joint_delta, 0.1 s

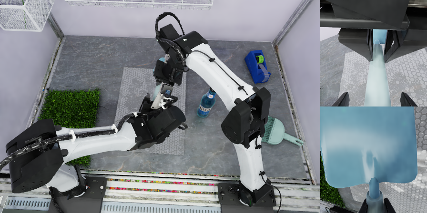R joints 36 129 127 -73 -16 46, 368 24 157, 3 37 -93, -12 -92 -37, 19. L joints -61 95 54 -7 -56 -20, 305 37 155, 91 6 -42, -9 -93 -34, 60. Camera -32 6 790, 43 2 -90, 5 -100 0

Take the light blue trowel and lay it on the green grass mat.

R500496492506500501481 L507504489525523514457
